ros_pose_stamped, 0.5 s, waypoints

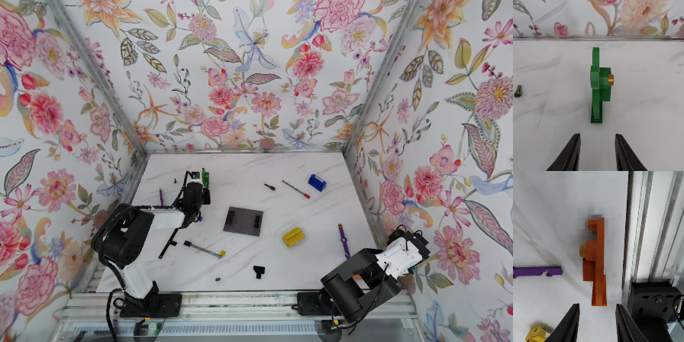R 86 -445 88, 3 11 -99, -100 8 -2, 35. L 446 184 85, 87 1 -50, 2 -100 0, 34. Camera -120 -61 901, 64 0 -77, -1 -100 0
right_pose: {position: {x: 0.0864, y: -0.4452, z: 0.0877}, orientation: {x: -0.678, y: 0.732, z: 0.033, w: 0.048}}
right_gripper: {position: 0.0355}
left_pose: {position: {x: 0.4463, y: 0.1844, z: 0.0847}, orientation: {x: -0.865, y: -0.006, z: -0.502, w: 0.005}}
left_gripper: {position: 0.0344}

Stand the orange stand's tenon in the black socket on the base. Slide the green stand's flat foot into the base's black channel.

right_pose: {position: {x: 0.0827, y: -0.4363, z: 0.0855}, orientation: {x: -0.673, y: 0.735, z: 0.052, w: 0.058}}
right_gripper: {position: 0.0341}
